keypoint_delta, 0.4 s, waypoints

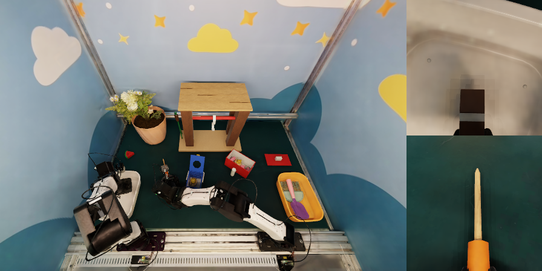R -179 865 412, -30 49 82, 94 1 34, 15. L -384 845 336, -9 95 31, 97 2 23, 16. Camera 884, 2 77 64, 100 -2 0

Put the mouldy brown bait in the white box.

R500500499515503503486503493 L501501499488498501518499508
